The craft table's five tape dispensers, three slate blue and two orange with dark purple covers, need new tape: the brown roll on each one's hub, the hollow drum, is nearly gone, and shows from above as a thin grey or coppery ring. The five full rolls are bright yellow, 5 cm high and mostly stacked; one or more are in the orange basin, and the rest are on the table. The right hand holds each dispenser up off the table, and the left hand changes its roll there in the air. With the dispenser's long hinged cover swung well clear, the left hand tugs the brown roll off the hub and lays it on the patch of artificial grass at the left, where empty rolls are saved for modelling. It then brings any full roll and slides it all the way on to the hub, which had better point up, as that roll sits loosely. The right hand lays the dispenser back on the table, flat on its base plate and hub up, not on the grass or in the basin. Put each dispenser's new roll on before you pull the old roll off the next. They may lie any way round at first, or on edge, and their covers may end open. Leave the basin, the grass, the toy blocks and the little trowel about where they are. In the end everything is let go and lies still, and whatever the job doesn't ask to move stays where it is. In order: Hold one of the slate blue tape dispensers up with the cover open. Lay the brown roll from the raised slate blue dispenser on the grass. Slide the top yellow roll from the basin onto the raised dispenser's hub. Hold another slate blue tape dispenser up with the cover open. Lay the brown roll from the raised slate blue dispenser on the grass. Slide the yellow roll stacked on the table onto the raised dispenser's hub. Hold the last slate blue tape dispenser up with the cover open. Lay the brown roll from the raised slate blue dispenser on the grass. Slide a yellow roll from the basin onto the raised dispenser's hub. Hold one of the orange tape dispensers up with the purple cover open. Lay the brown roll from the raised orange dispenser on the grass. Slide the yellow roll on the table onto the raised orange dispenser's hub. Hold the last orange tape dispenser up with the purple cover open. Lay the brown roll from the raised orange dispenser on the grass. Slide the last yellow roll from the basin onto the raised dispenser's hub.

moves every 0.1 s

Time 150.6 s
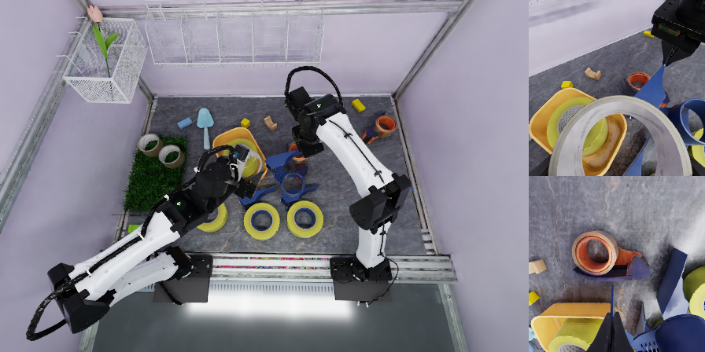C568 R526674346501599516536515408003 L484659324546551573584503446087

L457509504496494501490
L467508501497496501490
L469508500497497501490
L468510501497497502490
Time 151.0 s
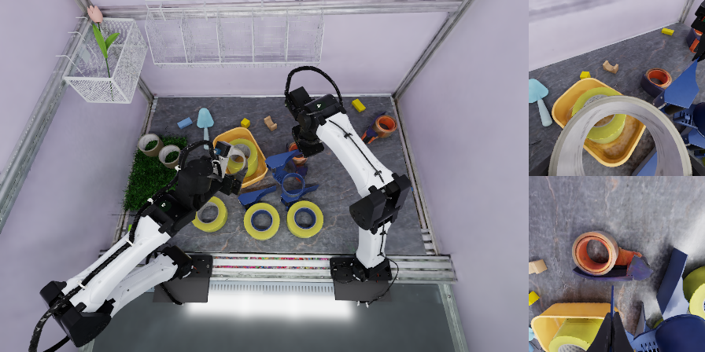C568 R526674346501599516536515408003 L472659327539552576589501454087

L460511503497495502490
L469509501497497502490
L472509500497498501490
L470510501497498501490
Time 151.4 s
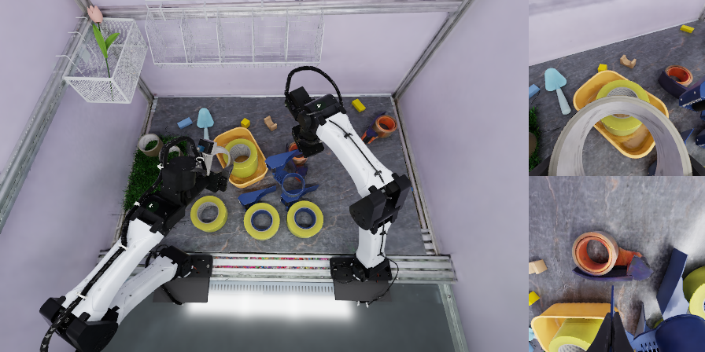C568 R526674346501599516536515408003 L460661329532554578592501462087

L461512503497496501490
L472510501498498501490
L475511500498499501490
L473511501497499501490
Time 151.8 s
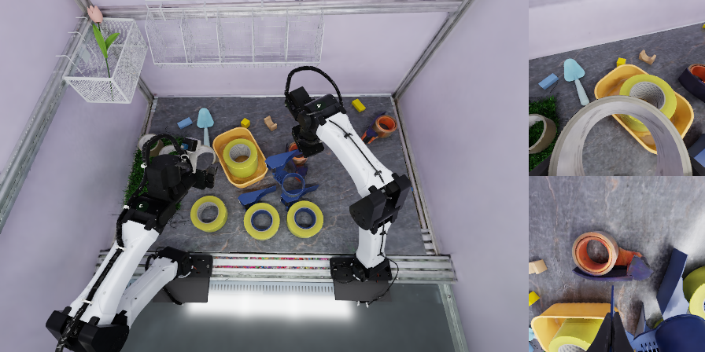C568 R526674346501599516536515408003 L448663332525556579595500470087

L464512503497497500490
L473509502
L476512501498500500490
L475514502497500500490
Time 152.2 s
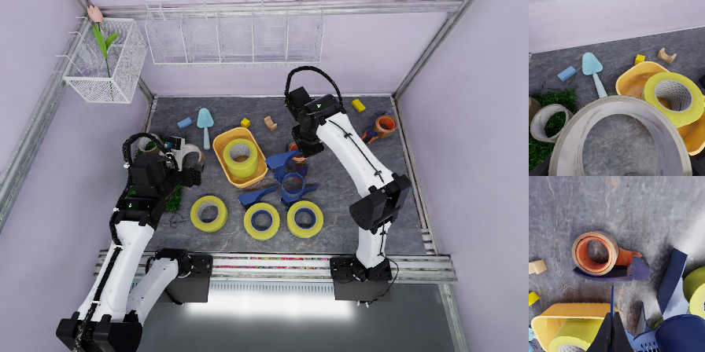C568 R526674346501599516536515408003 L436665334519557580597500477087

L466517504497497500490
L475514504
L476514505498500500490
L474511507500499500490
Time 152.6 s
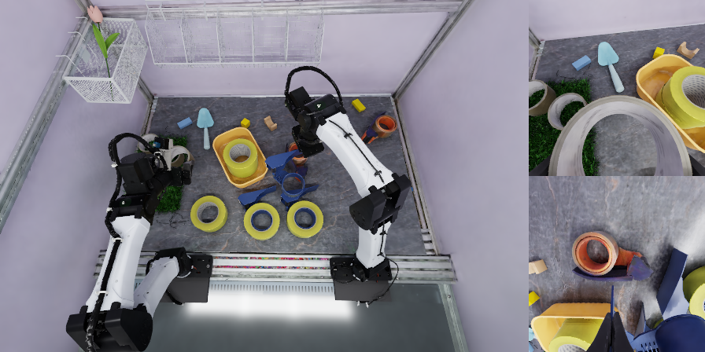C568 R527674346501599516536515408003 L425669335513560579599499485087

L464513509500497500490
L475509507
L476510507501499501490
L474510508501499501490
